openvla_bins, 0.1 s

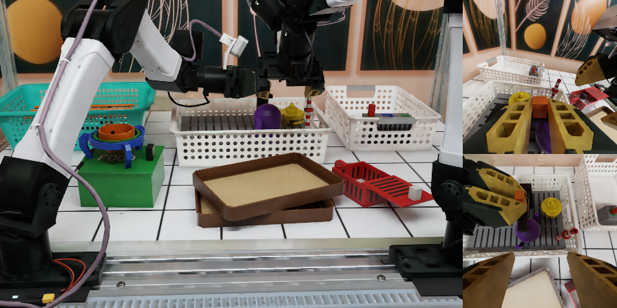R 110 -122 968, -1 49 87, 100 -2 3, 74. L 73 -151 1054, 99 7 7, 6 21 -98, 18. Camera 403, 0 -93 -37

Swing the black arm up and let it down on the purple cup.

128 128 128 128 128 128 203 128 128 128 127 128 129 35
